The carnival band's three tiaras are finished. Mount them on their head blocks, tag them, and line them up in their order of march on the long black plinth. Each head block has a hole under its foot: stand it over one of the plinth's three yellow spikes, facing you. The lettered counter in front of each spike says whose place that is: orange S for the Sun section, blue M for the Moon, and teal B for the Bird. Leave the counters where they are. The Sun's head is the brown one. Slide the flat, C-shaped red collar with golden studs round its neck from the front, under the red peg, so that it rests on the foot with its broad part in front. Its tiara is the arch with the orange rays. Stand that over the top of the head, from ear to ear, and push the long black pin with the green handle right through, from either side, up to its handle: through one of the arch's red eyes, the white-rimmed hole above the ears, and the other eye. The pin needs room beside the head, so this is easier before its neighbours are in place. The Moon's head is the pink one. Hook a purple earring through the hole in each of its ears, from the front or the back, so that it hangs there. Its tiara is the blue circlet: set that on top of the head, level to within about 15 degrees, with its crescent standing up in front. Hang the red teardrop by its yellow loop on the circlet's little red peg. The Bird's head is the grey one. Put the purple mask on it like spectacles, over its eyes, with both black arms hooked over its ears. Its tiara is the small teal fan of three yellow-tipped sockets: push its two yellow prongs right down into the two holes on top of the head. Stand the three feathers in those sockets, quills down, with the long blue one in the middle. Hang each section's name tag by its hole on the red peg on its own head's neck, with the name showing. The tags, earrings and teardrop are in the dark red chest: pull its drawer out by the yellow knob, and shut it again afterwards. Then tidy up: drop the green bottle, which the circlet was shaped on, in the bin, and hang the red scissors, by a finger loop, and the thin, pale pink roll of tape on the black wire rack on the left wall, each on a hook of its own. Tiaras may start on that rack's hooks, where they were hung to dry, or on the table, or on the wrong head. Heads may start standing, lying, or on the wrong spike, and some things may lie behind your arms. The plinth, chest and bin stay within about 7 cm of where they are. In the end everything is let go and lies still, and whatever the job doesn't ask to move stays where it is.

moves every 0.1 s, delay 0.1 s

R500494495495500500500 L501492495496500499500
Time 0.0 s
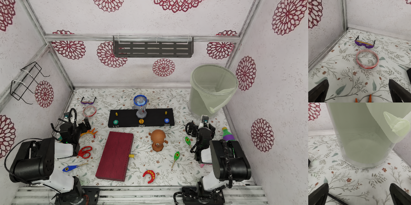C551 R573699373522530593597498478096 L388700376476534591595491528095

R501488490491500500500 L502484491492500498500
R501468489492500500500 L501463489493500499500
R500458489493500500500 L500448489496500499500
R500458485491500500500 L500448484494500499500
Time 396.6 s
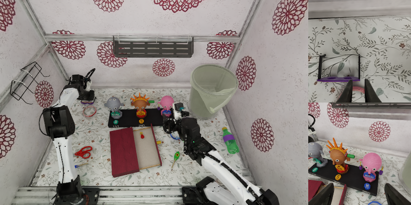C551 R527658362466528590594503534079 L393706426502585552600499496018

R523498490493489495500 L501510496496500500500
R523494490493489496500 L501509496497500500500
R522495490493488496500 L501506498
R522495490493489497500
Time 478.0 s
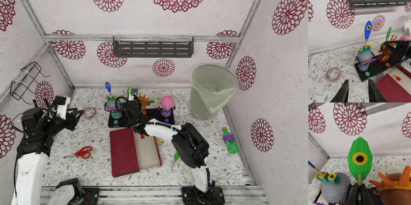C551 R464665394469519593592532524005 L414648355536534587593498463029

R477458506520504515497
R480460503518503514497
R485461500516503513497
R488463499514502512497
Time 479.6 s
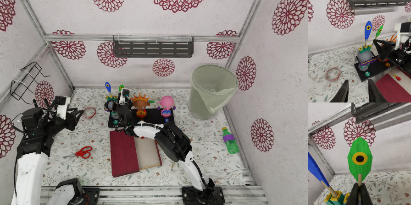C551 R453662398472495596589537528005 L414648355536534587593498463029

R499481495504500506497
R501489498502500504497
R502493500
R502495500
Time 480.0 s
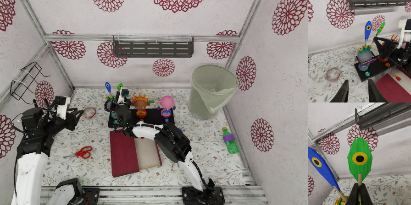C551 R452658397472491596587539529005 L414648355536534587593498463029

R502496500
R501497500
R501497500
R501497500
R501497500
R500497499
R500497499
R500497499
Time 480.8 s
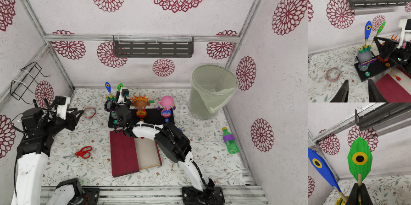C551 R452658397472491596587540529005 L414648355536534587593498463029

R501497500
R500497500
R500498499
hold
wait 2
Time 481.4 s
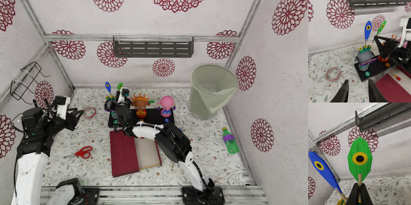C551 R452657397472490596587541529005 L414648355536534587593498463029

hold
hold
hold
hold
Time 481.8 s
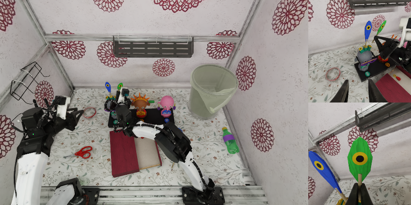C551 R452657397472491596587540529005 L414648355536534587593498463029

R498502501500498499497
R497503501499496499497
R496504501500494499497
R495506501500493499497
R497507502500494499497
R499510503500495499497
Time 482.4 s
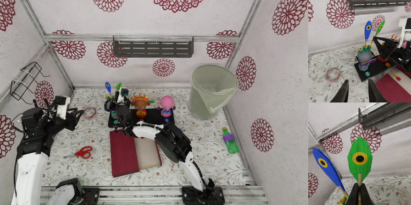C551 R450658396467491594585540534005 L414648355536534587593498463029

R500509502500496499497
R501508502
R501506501
R502505501
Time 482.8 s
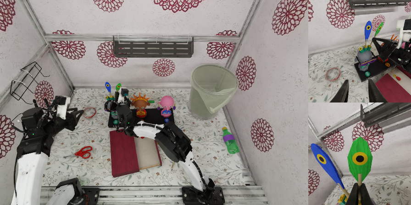C551 R450659397465492593585539536005 L414648355536534587593498463029

R502504502
R502504502
R502502502
R502502501
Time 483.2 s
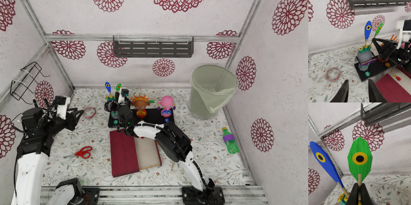C551 R450659397464492593585539536005 L414648355536534587593498463029

hold
hold
hold
hold
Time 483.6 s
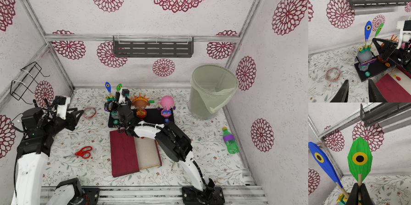C551 R451659397464491593584539537005 L414648355536534587593498463029

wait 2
R499503501500499500497
R499504501499498499497
R498506500499501499497
R498509499498505499497
R495510499498505500497
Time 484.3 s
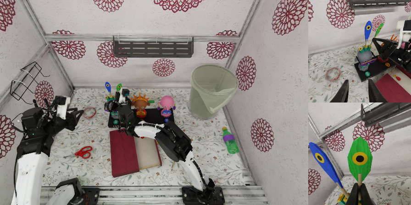C551 R451659397464491593584539537005 L414648355536534587593498463029

R493511499499503500497
R491513499499500499497
R491518500
R491521502499498498497
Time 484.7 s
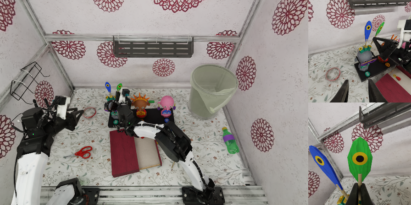C551 R451659397466490593584540535005 L414648355536534587593498463029

R492520502499498498497
R493518501
R492516500
R493516500
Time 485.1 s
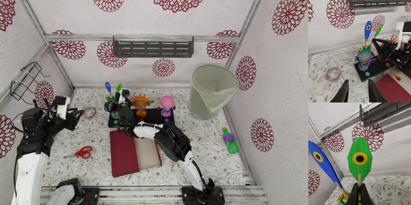C551 R450660397465490593584540536005 L414648355536534587593498463029

R493516500499499497497
R493517500499499497497
R494515500
R496509500
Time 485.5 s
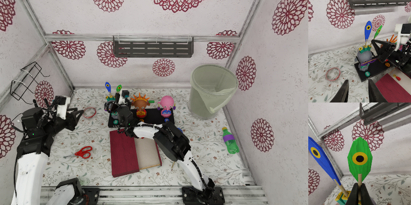C551 R449664398464491593584540536005 L414648355536534587593498463029

R498501500
hold
hold
hold
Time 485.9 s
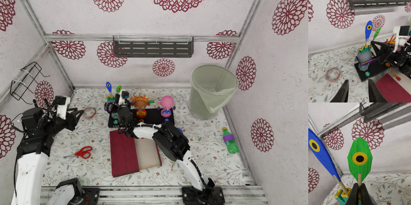C551 R449664398464491593584539537005 L414648355536534587593498463029

hold
hold
hold
R500501500499501500526
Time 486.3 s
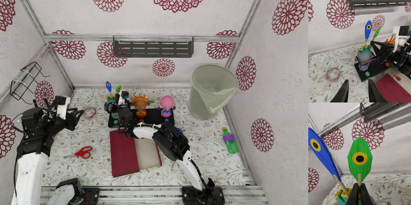C551 R449664398464491593584539537005 L414648355536534587593498463029

R500501500499500500526
R500501500499500500519
hold
hold
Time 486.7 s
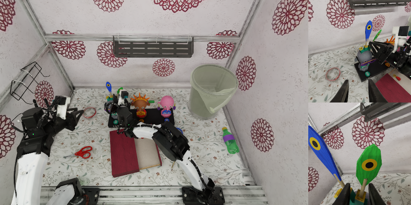C551 R449664398464492593585538537029 L414648355536534587593498463029

hold
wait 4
R504499492
R508500484500501501500
R514504473498502501500
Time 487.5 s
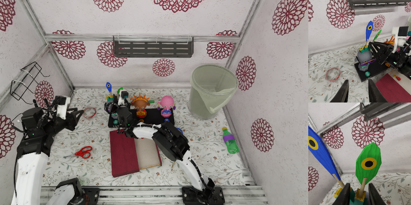C551 R449667397463494593585538536029 L414648355536534587593498463029

R519498465497503502500
R525487462495504504500
R529481463493505505500
R533487464490506504500
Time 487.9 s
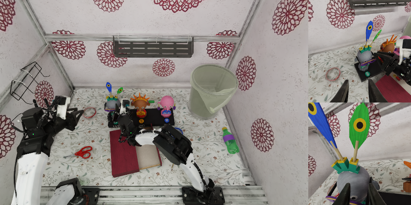C551 R454673385464503593587538532029 L414648355536534587593498463029

R527494474491505503500
R528505475488505500500
R530512474485505498500
R534515470483506497500
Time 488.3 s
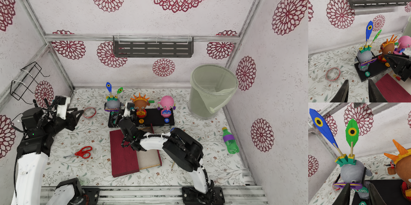C551 R461673377467513593587542525029 L414648355536534587593498463029

R537511468482506497500
R539512468481506497500
R537515473483506496500
R539519473481506495500
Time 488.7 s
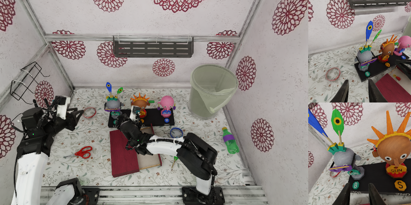C551 R469674368470529591588545515029 L414648355536534587593498463029

R540522471480506494500
R537521474482505494500
R538519472481505495500
R541521471479505495500
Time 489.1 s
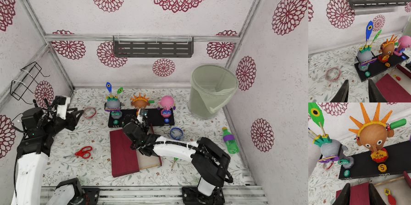C551 R478678361475545586590544503029 L414648355536534587593498463029

R536520475481504495500
R539520473480504494495
R541522471478504494495
R537519476481504494500
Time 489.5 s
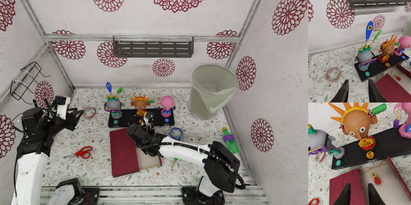C551 R486681354479560577591541493025 L414648355536534587593498463029

R540518475480504494500
R543519472479504494500
R537516476482504495500
R539516473481504495500
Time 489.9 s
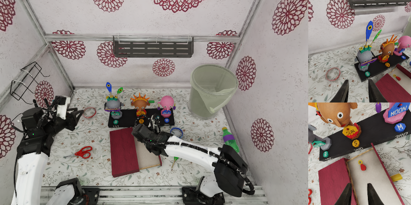C551 R495684348482573566591537483025 L414648355536534587593498463029

R542520470478504494500
R537519474481503494500
R540519471480504494495
R541521468478503493495
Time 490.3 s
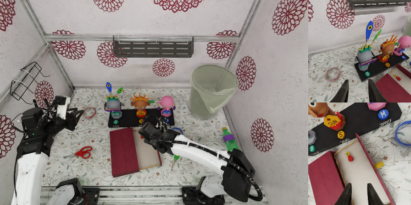C551 R503687342486583553591532474023 L414648355536534587593498463029

R537519472481503494500
R538521469480503494500
R540523466478503494500
R535520470481502494500
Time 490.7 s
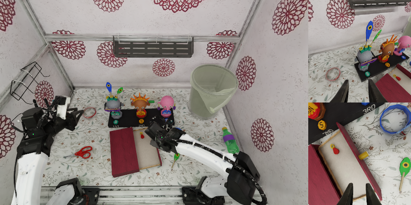C551 R512692336490592538591524466021 L414648355536534587593498463029

R536522468479502494500
R535524467478502495500
R532523470481501495500
R529523471482501495500
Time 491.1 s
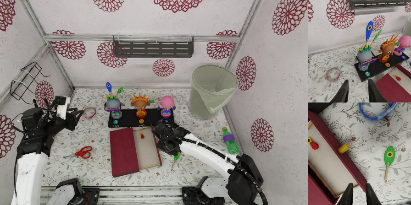C551 R521697330493597522589516458021 L414648355536534587593498463029

R525521473484500495500
R524520475485500495500
R523519477486500495500
R519516480488499496500
